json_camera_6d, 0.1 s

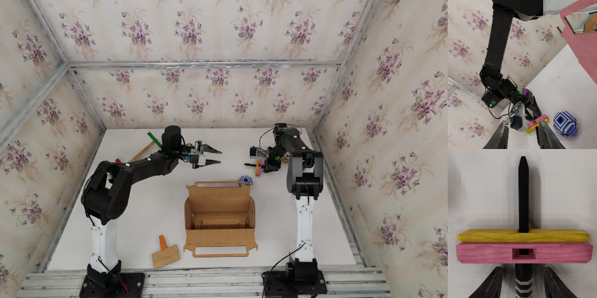R 202 86 1069, -27 57 77, 19 -75 63, 44. L -20 32 843, 99 14 -5, -13 98 12, 32. Camera 885, 1 -65 -76
{"right": {"position": [0.202, 0.086, 1.069], "rotation": [-0.943, -0.319, -0.098, 0.190, -0.755, 0.628], "gripper": 0.044}, "left": {"position": [-0.020, 0.032, 0.843], "rotation": [-0.063, 0.116, -0.991, -0.131, 0.984, 0.123], "gripper": 0.032}}

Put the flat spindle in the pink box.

{"right": {"position": [0.202, 0.086, 1.069], "rotation": [-0.942, -0.320, -0.098, 0.191, -0.755, 0.628], "gripper": 0.041}, "left": {"position": [-0.020, 0.032, 0.844], "rotation": [-0.064, 0.115, -0.991, -0.133, 0.984, 0.123], "gripper": 0.033}}
